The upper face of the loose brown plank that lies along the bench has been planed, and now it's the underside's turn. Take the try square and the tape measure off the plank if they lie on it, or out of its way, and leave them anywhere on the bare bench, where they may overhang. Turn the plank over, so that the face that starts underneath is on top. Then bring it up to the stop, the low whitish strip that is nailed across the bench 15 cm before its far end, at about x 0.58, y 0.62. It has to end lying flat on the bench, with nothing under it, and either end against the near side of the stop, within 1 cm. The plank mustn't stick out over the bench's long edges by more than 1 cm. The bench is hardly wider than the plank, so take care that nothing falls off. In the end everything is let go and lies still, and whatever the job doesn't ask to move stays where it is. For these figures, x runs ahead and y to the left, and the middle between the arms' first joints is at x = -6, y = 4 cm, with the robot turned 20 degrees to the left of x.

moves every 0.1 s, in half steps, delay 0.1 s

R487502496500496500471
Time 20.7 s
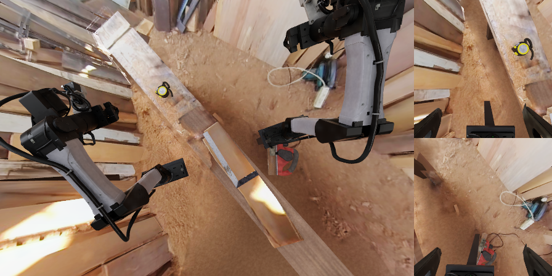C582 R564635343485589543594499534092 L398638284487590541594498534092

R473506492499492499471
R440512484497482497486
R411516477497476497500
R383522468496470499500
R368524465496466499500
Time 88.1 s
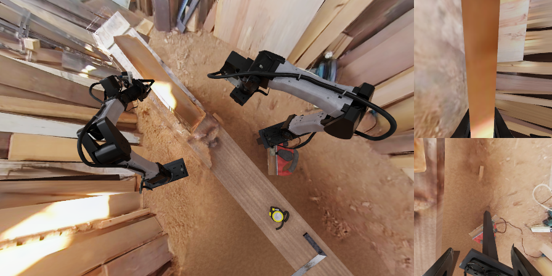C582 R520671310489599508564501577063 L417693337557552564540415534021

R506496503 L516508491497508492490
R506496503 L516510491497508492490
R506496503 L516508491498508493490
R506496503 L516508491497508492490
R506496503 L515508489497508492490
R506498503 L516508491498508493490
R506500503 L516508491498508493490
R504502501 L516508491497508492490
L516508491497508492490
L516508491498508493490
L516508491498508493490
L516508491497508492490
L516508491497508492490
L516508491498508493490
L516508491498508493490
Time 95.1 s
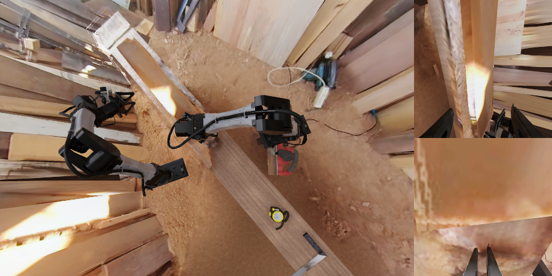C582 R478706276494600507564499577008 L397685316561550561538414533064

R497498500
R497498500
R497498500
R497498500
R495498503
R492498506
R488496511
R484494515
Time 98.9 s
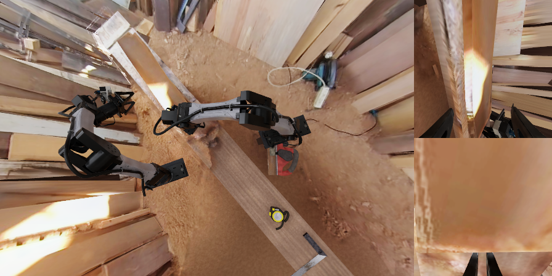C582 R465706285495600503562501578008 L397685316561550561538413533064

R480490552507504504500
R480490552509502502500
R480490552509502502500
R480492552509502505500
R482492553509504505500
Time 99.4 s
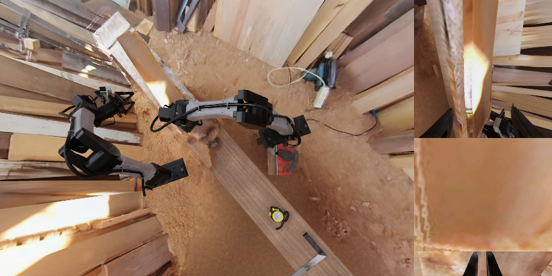C582 R463705287495600503562501578008 L397685316561550561538413533064

R482490556509504505500
R480490555509504505500
R478490561509504505500
R474490565510504507500
R473490567512504508500
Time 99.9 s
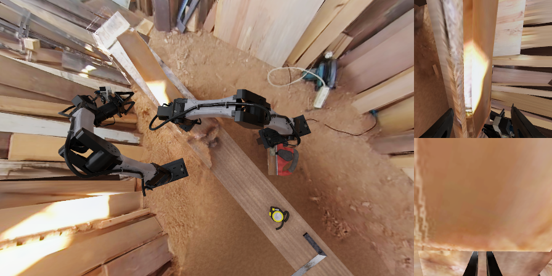C582 R462705288497600501562501578008 L397685316561550561538413533064

R469490571513504509500
R465488576515504511500
R500500500500500500500
R500500500500500500500
R499500504
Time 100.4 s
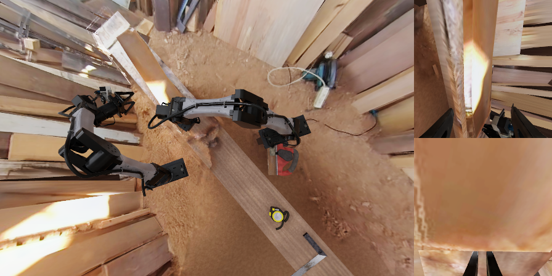C582 R462705287500600499561501579008 L397685316561550561538413533064

R498500509
R502496504 L507502495499500501460
R507494501 L512504489497500503460
R518486492 L527508473492500509463
R530476484 L543514458487500515481
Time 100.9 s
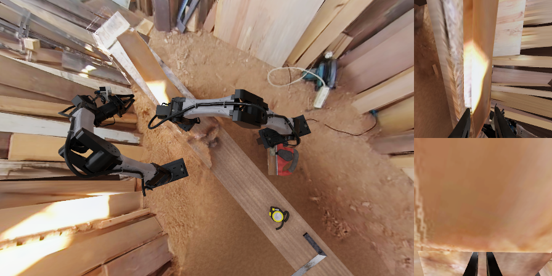C582 R463706287500600499562501579008 L397685315561550561538414533020

R546446482503502505540 L556522443480500522492
R553416480506502511540 L566528435475500526500
R565396491509502516540 L571536429472500528500
R572390500512502519540 L567540428471500530500
R583390507512504519533 L565542427468498530500
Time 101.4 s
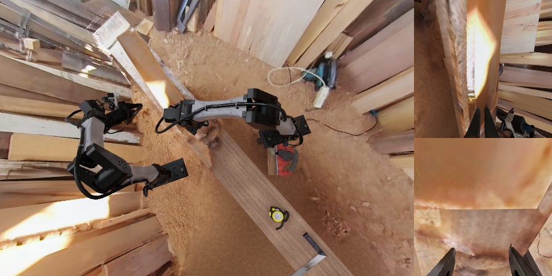C582 R473699284499600502562499578068 L409685305554563556548422540003

R586394509514504518514 L561544426469496531500
R583402507514504515500 L558546426469496531500
R583410507512502513500 L555546426469494531500
R568434505510502509500 L551552431472494528500
R554450505507502507500 L549556434475492526500
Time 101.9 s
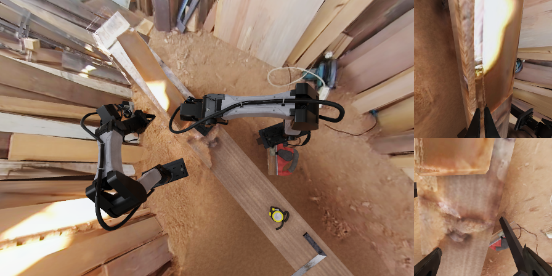C582 R488680286488599510564500577091 L423688292543578546561438549003

R536472502506500503500 L544564442478492518500
R527486500 L540566450482492514500
R521490500 L533568457486492509500
R520490499 L531568463488492508500
R520488499 L521562470489494506500
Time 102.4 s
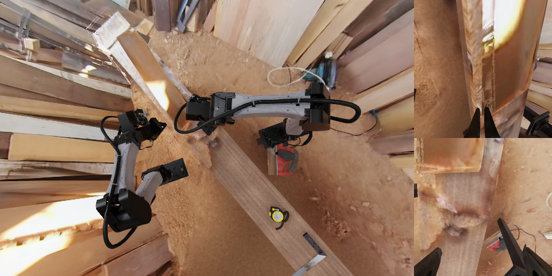C582 R491677286486598512564499577091 L434697284536584541565446553003

R520488499 L513556477489494506500
R520488499 L505546480492494506500
R518488498 L502540483492496506500
R520488499 L499536480489498506500
R513490498 L499530483491500508500
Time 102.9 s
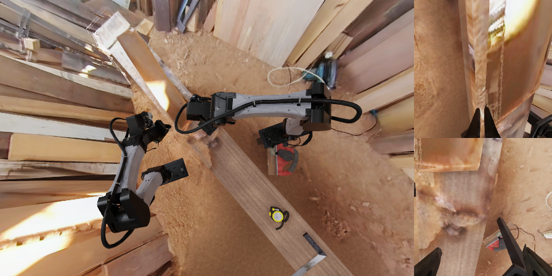C582 R492676286487598513564499577091 L437701283536584541564446555003

R511492499 L498530482492500506500
R511494499 L498528482492500506500
R510494498 L498528482492500506500
R511494499 L498528482492500506500
R511494499 L498528482492500506500
R511494499 L498528482492500506500
R510492498 L498528482492498506500
R510492498 L498528482492500506500
R508492500 L498522485492500506500
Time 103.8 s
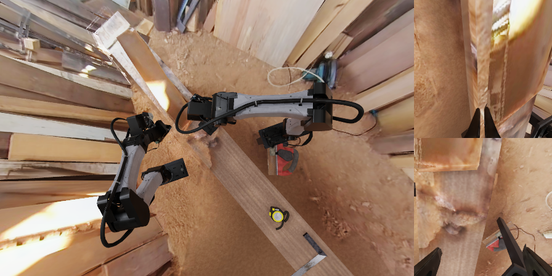C582 R492676286486598513564499577091 L437703283535584540564447555003

R507494498 L499518489495500506500
R507496498 L498516490496500504500
R507496498 L498516490496500504500
R507496498 L498516490496500504500
R507496498 L498516490496500504500
R507496498 L499516489495500503500
R506496500 L499516489495500503500
